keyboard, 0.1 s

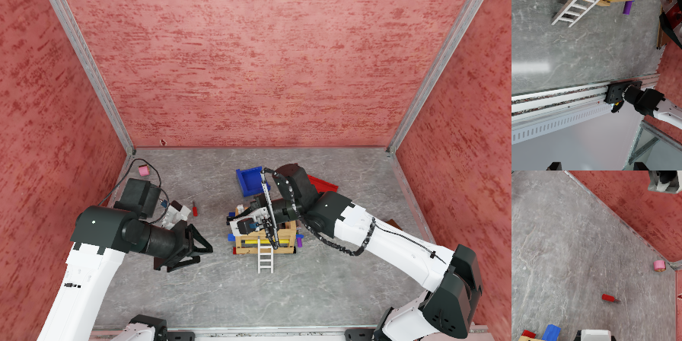R -36 614 342, -86 51 7, -30 -60 74, 14. L -115 594 245, 69 72 8, 69 -68 22, 42. Camera 885, 1 77 64, 100 -1 0

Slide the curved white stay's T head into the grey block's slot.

R> a1 w2 k4 e2 l1 x14 L> r1 w1
